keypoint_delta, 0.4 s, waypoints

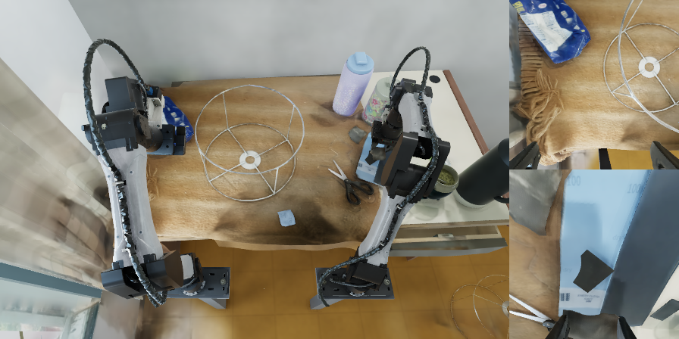R 395 835 532, 0 100 -2, 97 0 -25, 41. L -231 604 406, 2 87 49, 100 0 -3, 93. Camera 914, -2 88 48, 100 2 0

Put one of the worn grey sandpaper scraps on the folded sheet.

R543514489507500504497500500 L500500500
